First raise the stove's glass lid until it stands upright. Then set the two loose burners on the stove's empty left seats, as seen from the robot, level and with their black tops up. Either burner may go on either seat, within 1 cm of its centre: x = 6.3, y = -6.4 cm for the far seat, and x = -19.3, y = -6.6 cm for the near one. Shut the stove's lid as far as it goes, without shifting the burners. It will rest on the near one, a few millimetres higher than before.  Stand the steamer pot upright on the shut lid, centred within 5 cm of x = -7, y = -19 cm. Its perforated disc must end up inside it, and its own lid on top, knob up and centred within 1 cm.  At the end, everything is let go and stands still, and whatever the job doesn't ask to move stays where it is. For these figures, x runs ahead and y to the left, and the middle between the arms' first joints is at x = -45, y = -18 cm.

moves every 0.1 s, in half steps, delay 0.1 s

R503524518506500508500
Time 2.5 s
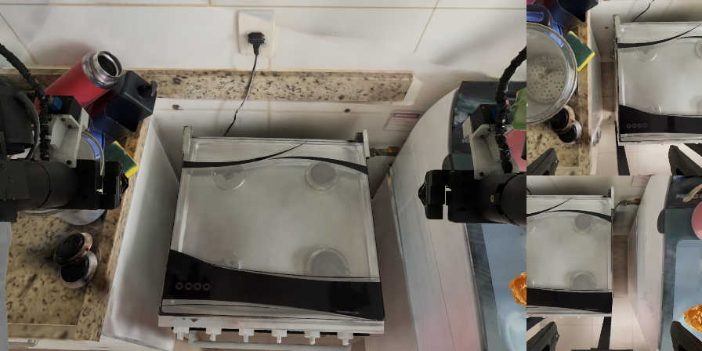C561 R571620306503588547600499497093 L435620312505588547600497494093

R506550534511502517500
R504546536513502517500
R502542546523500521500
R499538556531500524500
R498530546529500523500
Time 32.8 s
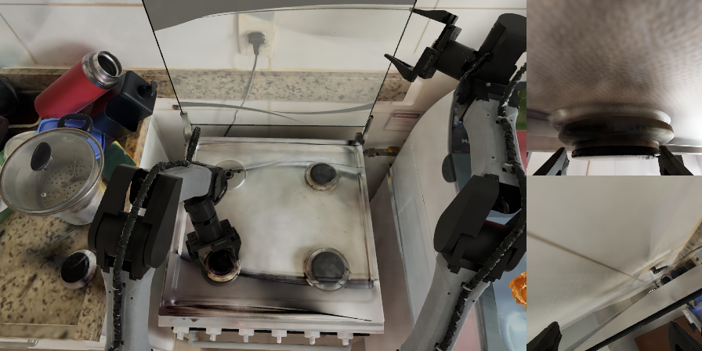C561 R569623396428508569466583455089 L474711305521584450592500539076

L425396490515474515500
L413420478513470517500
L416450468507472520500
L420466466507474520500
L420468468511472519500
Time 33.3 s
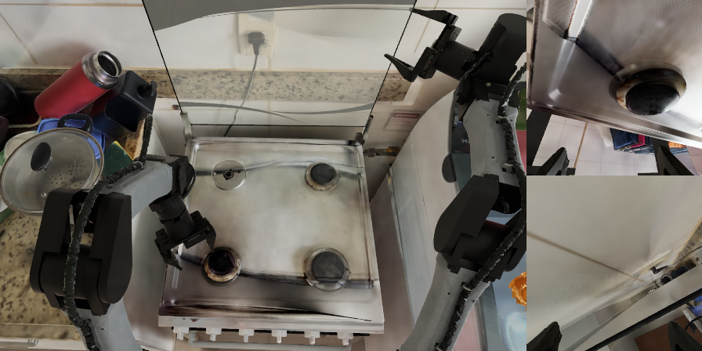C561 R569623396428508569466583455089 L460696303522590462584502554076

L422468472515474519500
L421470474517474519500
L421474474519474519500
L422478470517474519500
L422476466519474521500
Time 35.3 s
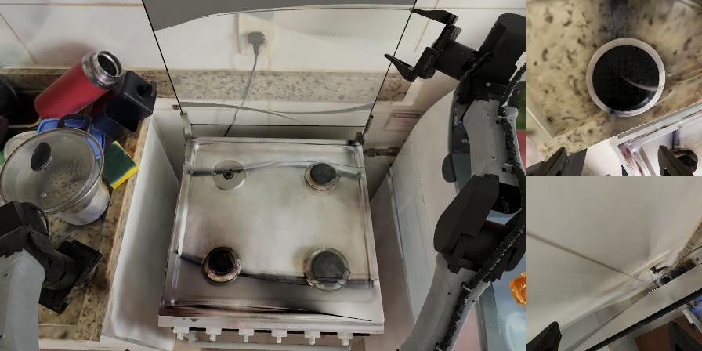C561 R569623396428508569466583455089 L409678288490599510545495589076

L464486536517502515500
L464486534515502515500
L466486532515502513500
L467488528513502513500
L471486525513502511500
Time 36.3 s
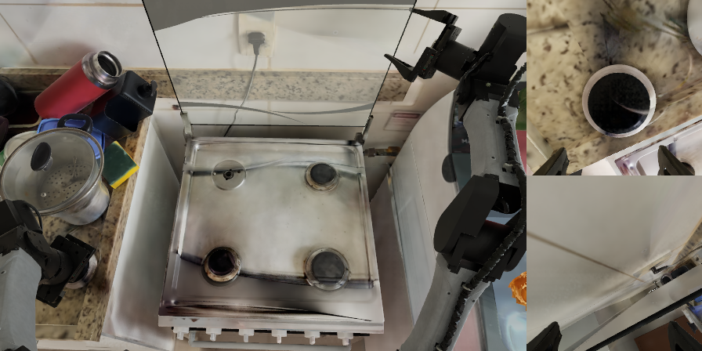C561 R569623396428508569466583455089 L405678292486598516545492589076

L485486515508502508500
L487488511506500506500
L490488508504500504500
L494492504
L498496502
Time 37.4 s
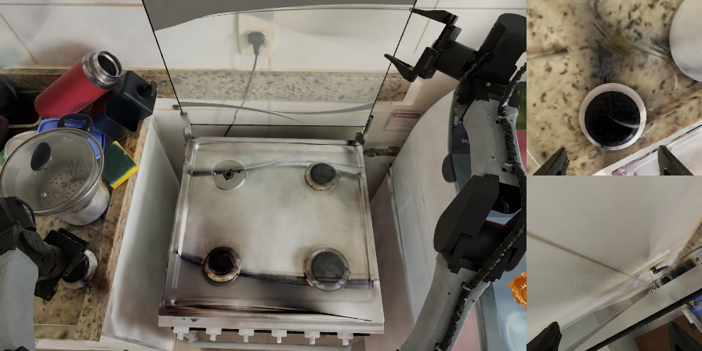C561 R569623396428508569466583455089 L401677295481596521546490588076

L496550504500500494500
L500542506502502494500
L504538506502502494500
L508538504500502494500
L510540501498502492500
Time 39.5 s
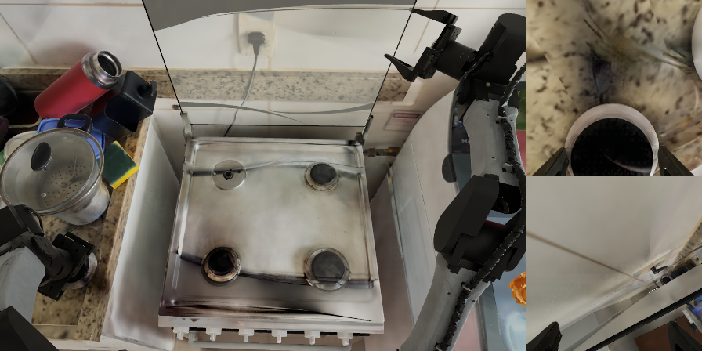C561 R569623396428508569466583455089 L399688297483596522546488588075

L500500500500500500488
L500498502500500500488
L498498502500500500488
L498498502500498500488
L498498500500498500494
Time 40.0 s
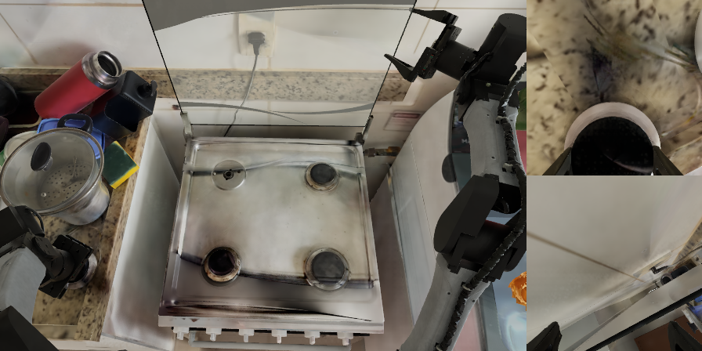C561 R569623396428508569466583455089 L399688297484596522546488588065

L498498502500500500494
L500484496500500500494
L504472494500500500504
L529446477506502496500
L556424459514504491500
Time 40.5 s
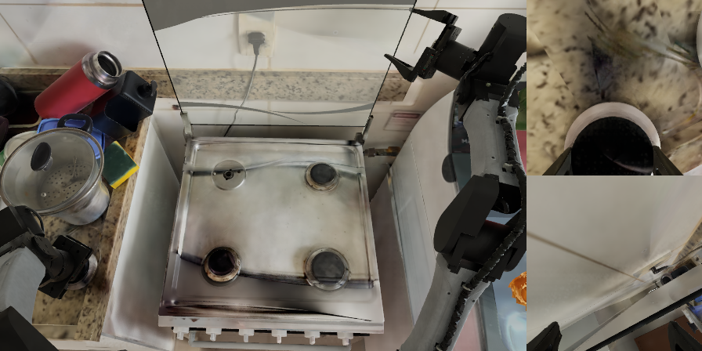C561 R569623396428508569466583455089 L400687296485597521546488588065

L574428458519508489500
L588456458517510485500
L598490455511514479500
L603508471509520478500
L604510489513526479500
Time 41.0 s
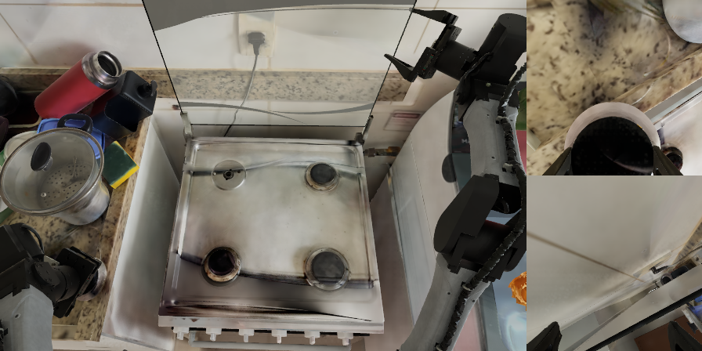C561 R569623396428508569466583455089 L413677288491594531549477584065

L594512503515526481500
L583516524513530485500
L574518544512532491500
L559514551512528495500
L549514564514526499500
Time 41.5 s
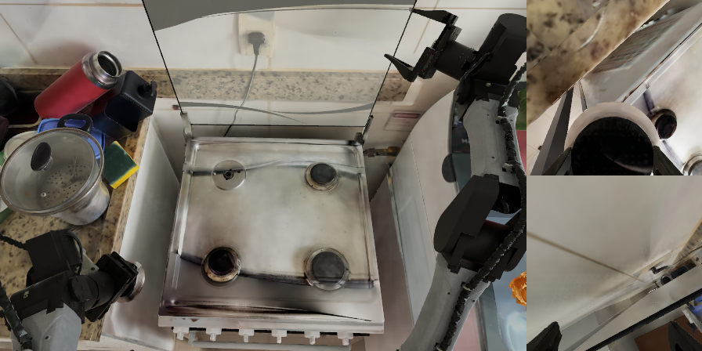C561 R569623396428508569466583455089 L432682290509593535567469568065

L546512574514524503500
L544512578514524505500
L544508582514524509500
L540502588517522511500
L543498596519524513500
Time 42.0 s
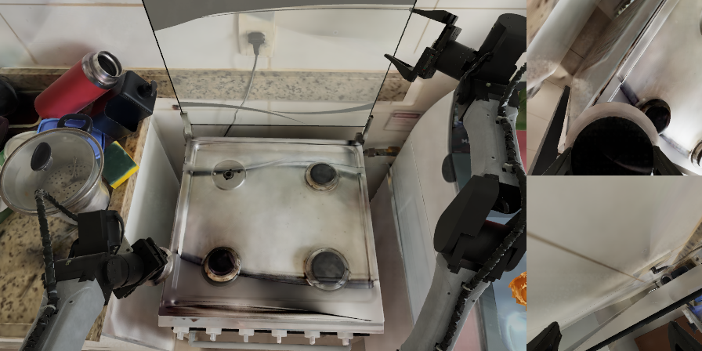C561 R569623396428508569466583455089 L442687298515594532579469554065

L524486583520514509500
L526482585523514511500
L532484586521516511500
L547492596519522513500
L536488580518516509500
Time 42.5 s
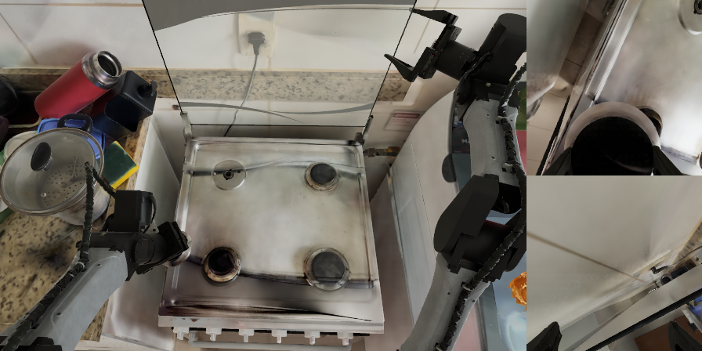C561 R569623396428508569466583455089 L451691311515594532589473538065

L534486582519516511500
L536486586519520513500
L545490600519526515500
L536488580519520513500
L532488580519520513500
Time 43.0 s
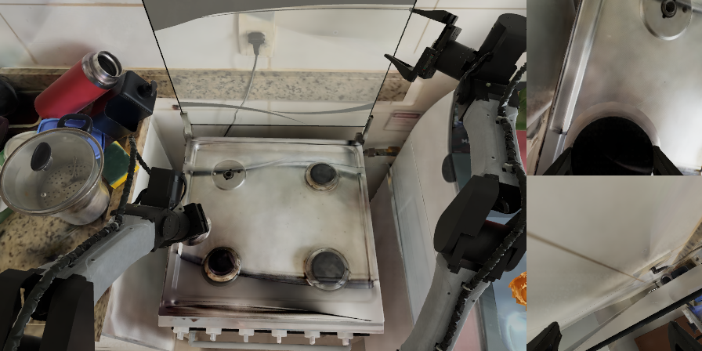C561 R569623396428508569466583455089 L459693322514593533594477525065

L532488584519522515500
L541492600517526517500
L532488580517522513500
L528490581517522515500
L524494583515524517500
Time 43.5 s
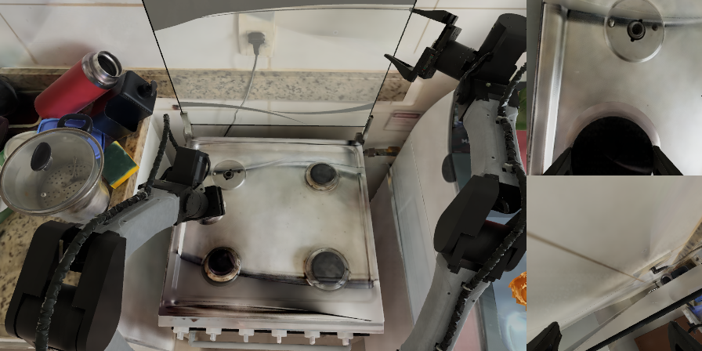C561 R569623396428508569466583455089 L466694335512593535598483511065

L529500593515526517500
L524498575513522515500
L515500559511518513500
L511504552511514511500
L509506550511514511500
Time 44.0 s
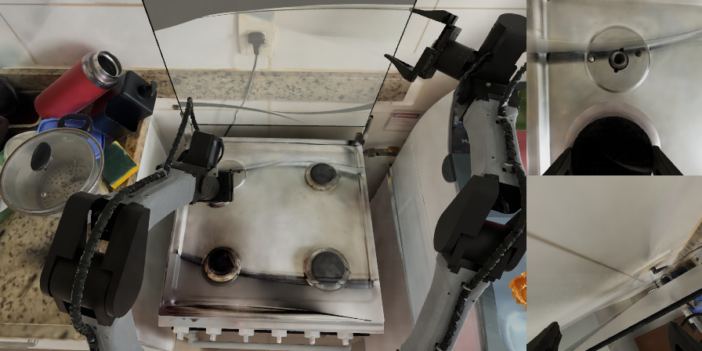C561 R569623396428508569466583455089 L470697347510593537600491497065

L508506544508512510500
L508500544510510507500
L508494544512508507500
L508494540512508505500
L508494538510506505500
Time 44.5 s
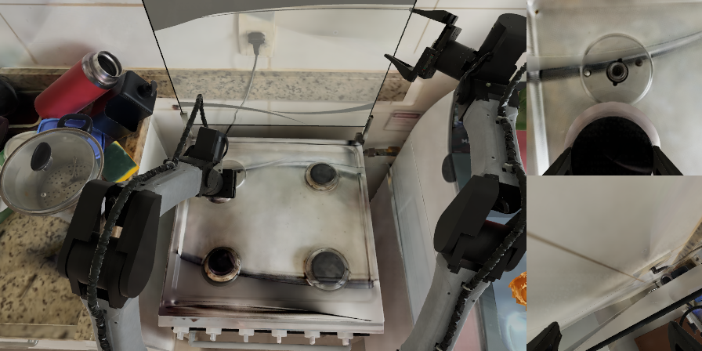C561 R569623396428508569466583455089 L471701351508593536599495491065

L508494540510506505500
L508494540510506505500
L508490532510506503500
L505490524510504503500
L505486522510502501500
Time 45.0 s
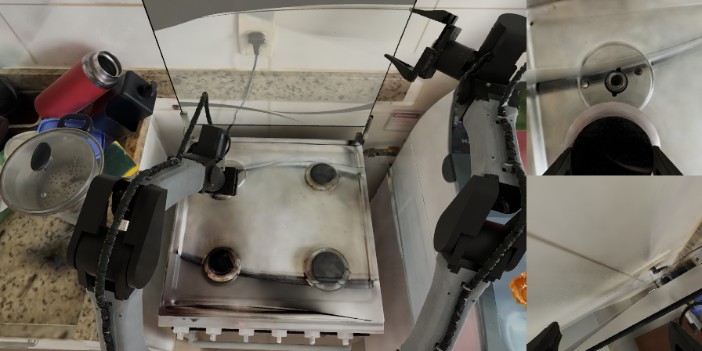C561 R569623396428508569466583455089 L472703354507593536599497487065

L505486522510502501500
L505486522510500501500
L505486522510500501500
L505488520508500502500
L503490516506500500500
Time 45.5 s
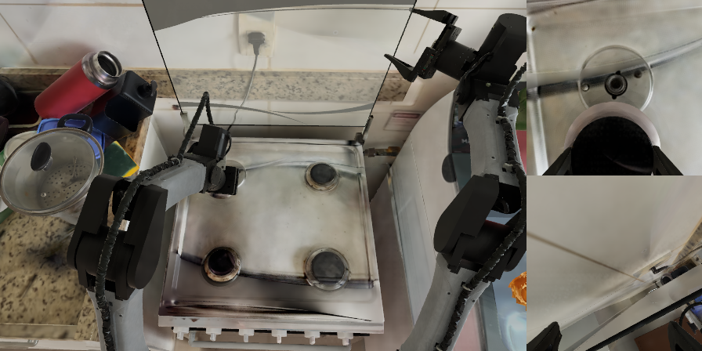C561 R569623396428508569466583455089 L472702355507592538599498487065

L501494510
hold
hold
hold
L503512518
L506522538
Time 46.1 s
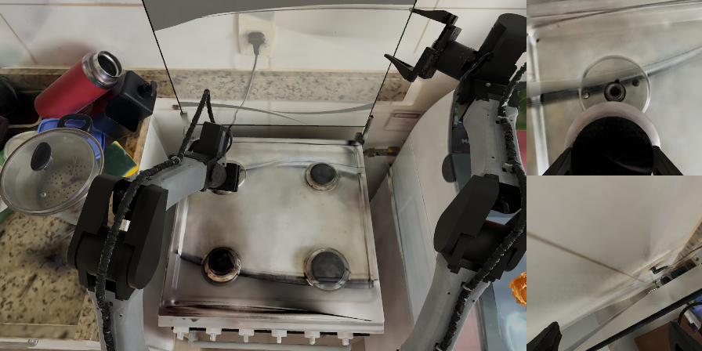C561 R569623396428508569466583455089 L472701357507591540599498487065

L509530550
L506530544
L504524530
L503522518
L500522508
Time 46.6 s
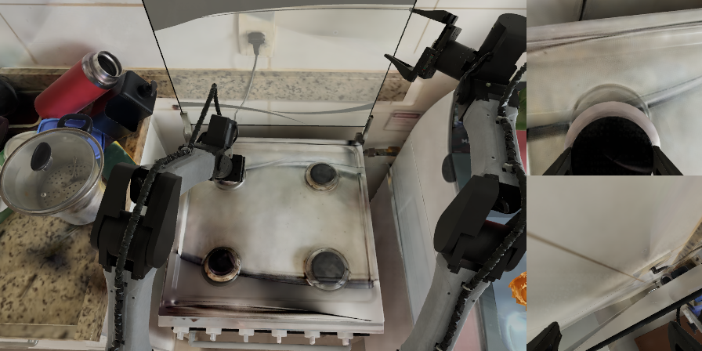C561 R569623396428508569466583455089 L475707367507591541599498486065

L498522504
L498522502
L498518502
L498516502
L498516502
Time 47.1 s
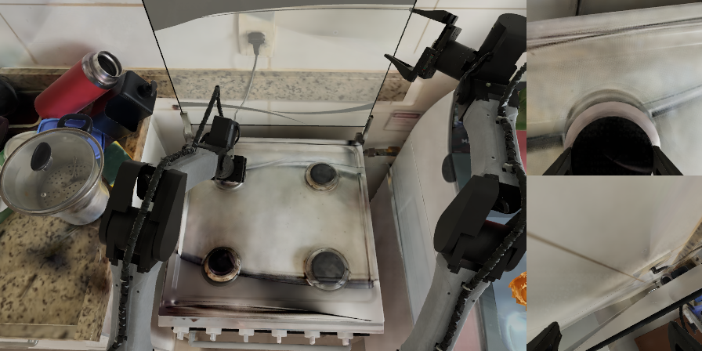C561 R569623396428508569466583455089 L475711368507591540599499486065

L498516502
L498510502
L498504502
L498504500
L496504500
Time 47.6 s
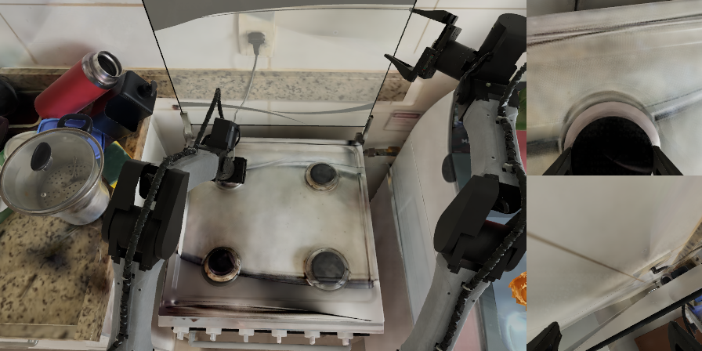C561 R569623396428508569466583455089 L476713368507591540599499486065

L496504498
L498504498
L498502498
L498502498
L496502498
L498502498
hold
L502502498
L502502496
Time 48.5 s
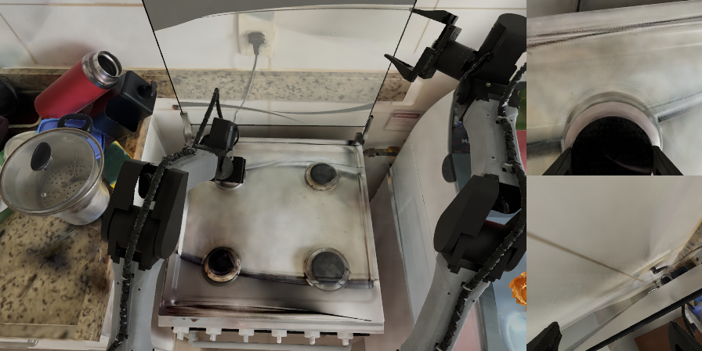C561 R569623396428508569466583455089 L475713369507591540599499486065

L502502496
L502502498500500500514
L502502498500500500512
L502502496500500500507
L500504494
L500504494
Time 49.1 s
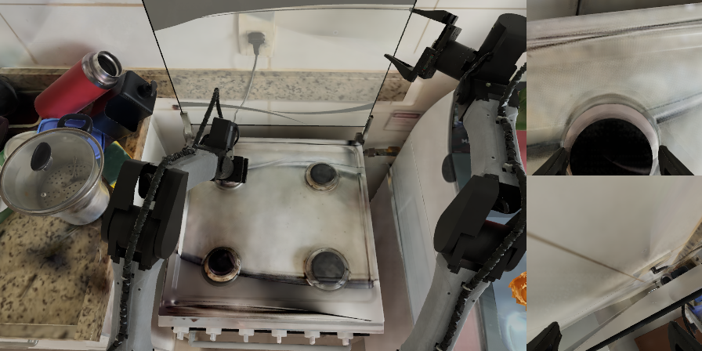C561 R569623396428508569466583455089 L475713369507591541599498486076

L500504494
L500486494
L500468494
L479428489
L459388488496502500500
L433356485498502500494
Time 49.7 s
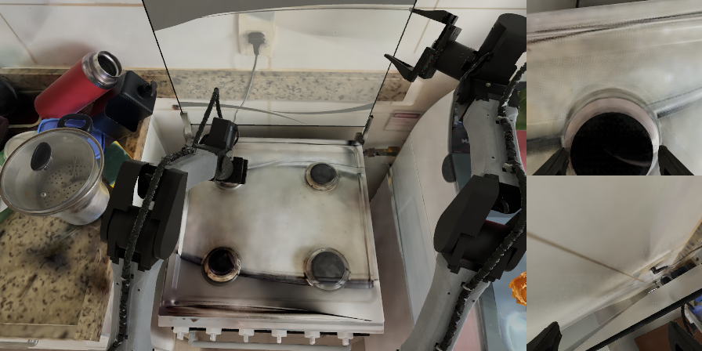C561 R569623396428508569466583455089 L474710367507592538599498486076

L415346484500502500494
L411352476500504500488
L414366464496506500489
L422370458498510500494
L428366456500512500500
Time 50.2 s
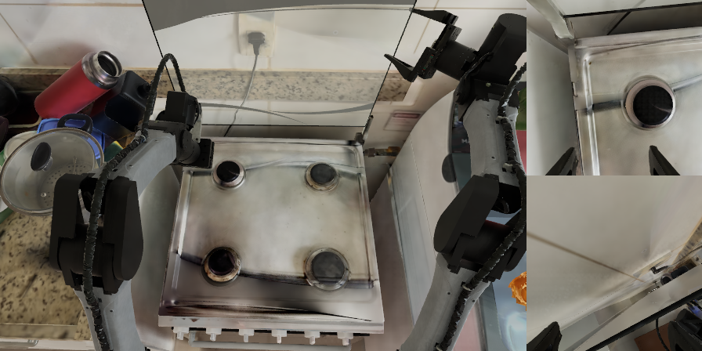C561 R569623396428508569466583455089 L457687365506592538599498488061

L434354457506512498500
L438346461510514497500
L440346463514512497500
L442348461514512499500
L436358455514510499500
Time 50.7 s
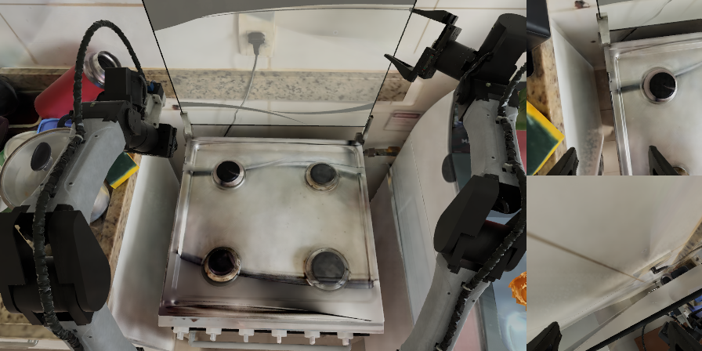C561 R569623396428508569466583455089 L441663359509591542599498484060

L429364451512506501500
L419378444510502501500
L411388438506498502500
L419412436502496502500
L431428435500494500500
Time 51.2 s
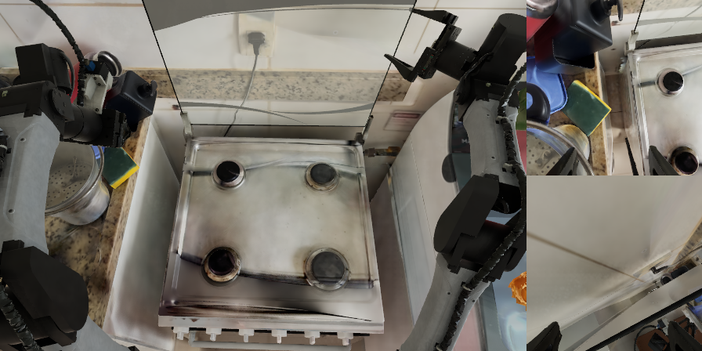C561 R569623396428508569466583455089 L423643352507588548599500487060

L443440437498496500500
L468450452
L464450454502496500500
L459454450500494500500
L451452446502492500500
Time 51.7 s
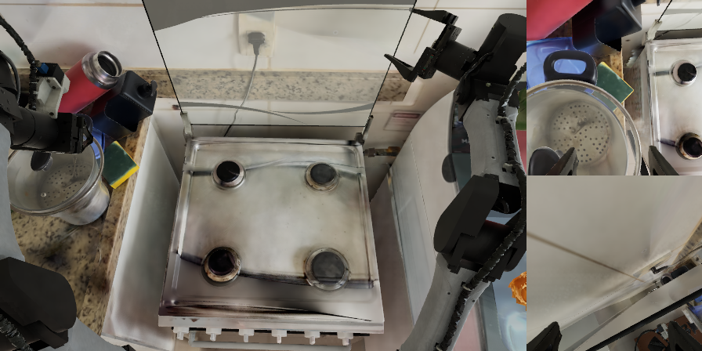C561 R569623396428508569466583455089 L410638344504589545600499493060

L456452452502492500500
L468466460502494500500
L480474469502496500500
L483482473
L483484475502498500500
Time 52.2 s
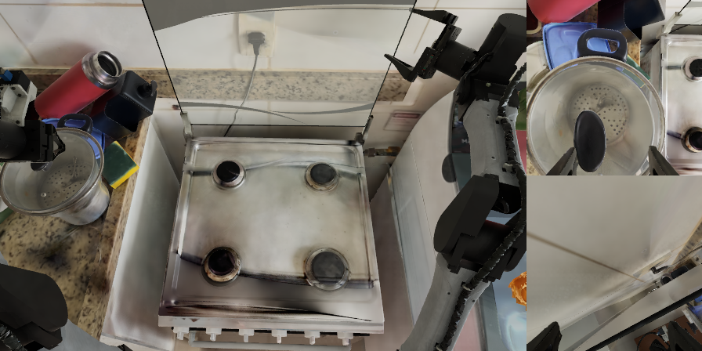C561 R569623396428508569466583455089 L400635337501590543600499500060

L487486479502498500500
L493488480
L495488482502498498500
L493490480
L493492480500498498500
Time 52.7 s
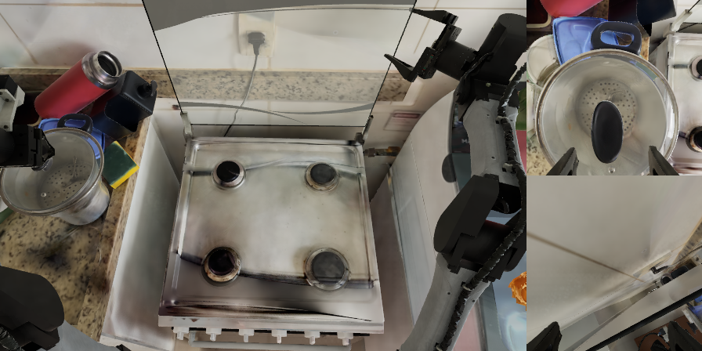C561 R569623396428508569466583455089 L396635335499590543600499503060

L497492482
L503490486
L505490490
L505490490
L505490490
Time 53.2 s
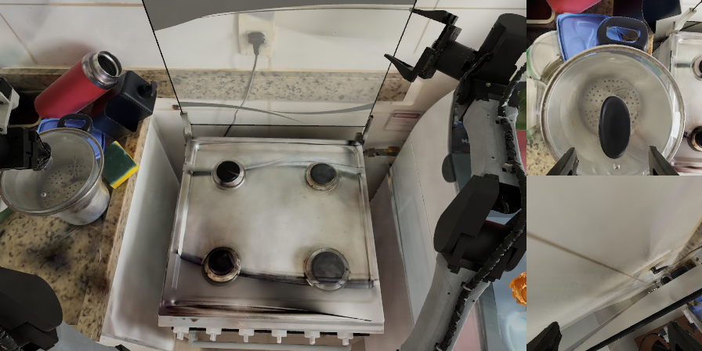C561 R569623396428508569466583455089 L394636334499591542600499504060

L506490492
L506490492
L506488494
L504488496
L504488498
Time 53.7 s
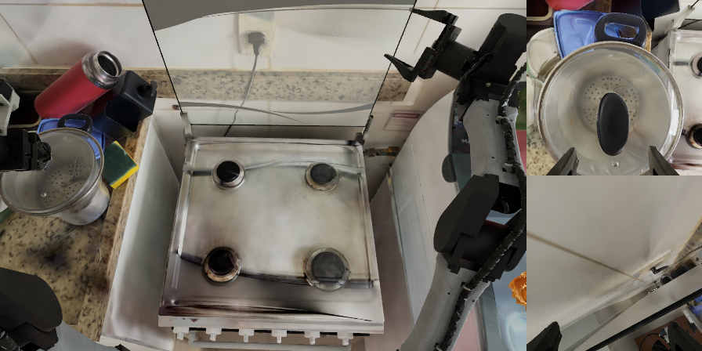C561 R569623396428508569466583455089 L395636333500591542600498504060

L502490500
L500492500
hold
hold
hold
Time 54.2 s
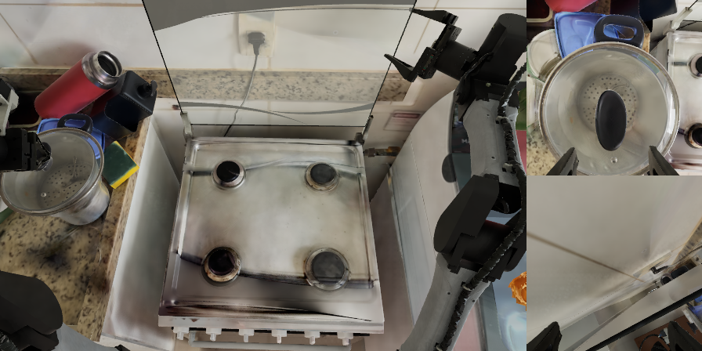C561 R569623396428508569466583455089 L395635333500591542600498504060

R470498492498492502493 L498510508
R441494481496482504493 L497522514
R441494481496482504495 L497524514
R447486475498484504494 L497536518
R454482470502488502494 L495540522
R458488456502490500492 L495546524
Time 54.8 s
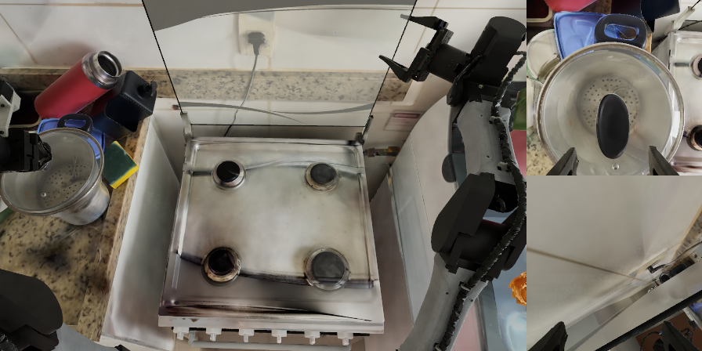C561 R566625396427508568465581453078 L394637334500590543600498504060

R461492448502490500494 L493546526
R465496442502490500490 L495542526
R469500439502490500493 L497540526
R475500435504492498490 L497536520
R478496431506492498493 L499532514
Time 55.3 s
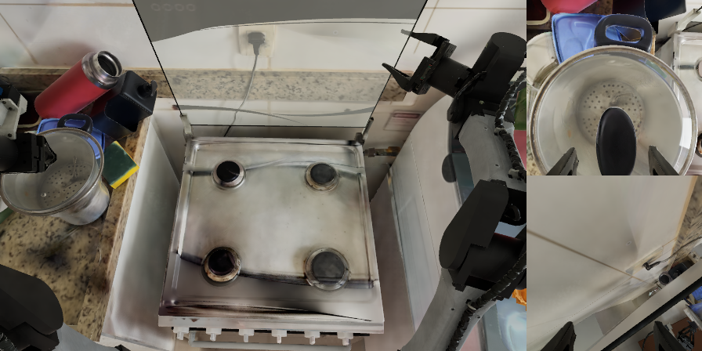C561 R566627389430509571463580453064 L394641336499590544600499503060

R486488429510494496490 L499528512496498498493
R492480428512498495493 L499528510494498498493
R498474428516502493490 L500528508494498498486
R500468430520506491493 L500528508494498498486
R503462432523506489493 L498528508494498498486
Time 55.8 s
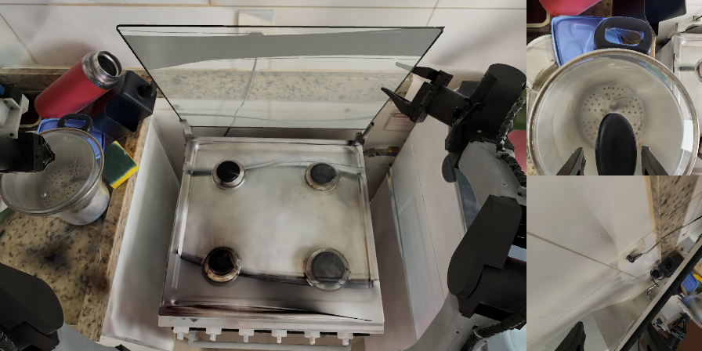C561 R564634376430511570462577450048 L394642337499589545600500502045

R505456434525506489500 L496524504496498498486
R509452435529508487500 L496514500496498498486
R513446435531510486500 L498504498498498500486
R517444435535510484500 L496494502502500502493
R521440437537512482500 L494482508506500504493
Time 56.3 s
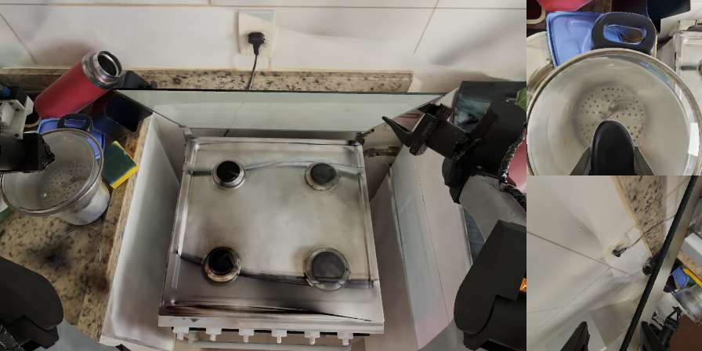C561 R564640361431513571459575448044 L394644338500590543600499503033

R525434439545510478509 L495464510510500503493
R527428441551510475509 L493448512512500505490
R529422444557508471516 L495428512512500505490
R527416447560508467511 L495410510512500505490
R528412451564506463516 L502408508514502507490
